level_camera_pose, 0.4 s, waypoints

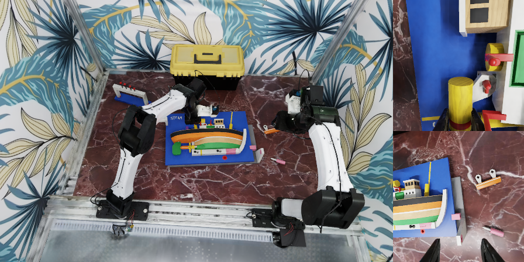R 316 755 463, -19 88 44, 97 25 -7, 43. L 5 924 586, 22 97 13, 3 13 -99, 23. Camera 979, 1 87 50, 100 -1 0
R579689366481588544597525493043 L501731396522597513503513401023

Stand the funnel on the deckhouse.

R579689366481588544597525492043 L502733398523597505479510403000
